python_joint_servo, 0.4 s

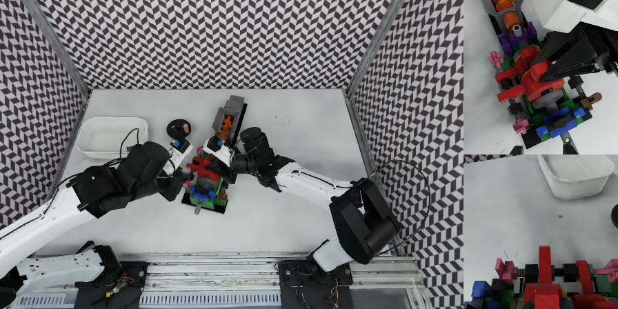R joints 36 88 50 6 -34 -20, 286 18 158, 24 86 -45, 96 -27 0, 14. L joints -52 62 63 -47 -10 -9, 214 81 240, 55 -45 -71, -64 -77 0, 25. Camera -119 -39 880, 52 -1 -85, -1 -100 1
right.servo_j([0.625, 1.530, 0.871, 0.101, -0.589, -0.350])
right.gripper.move(0.014)
left.servo_j([-0.912, 1.084, 1.106, -0.822, -0.175, -0.150])
left.gripper.move(0.025)

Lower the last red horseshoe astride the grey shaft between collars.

right.servo_j([0.626, 1.550, 0.844, 0.154, -0.587, -0.350])
right.gripper.move(0.000)
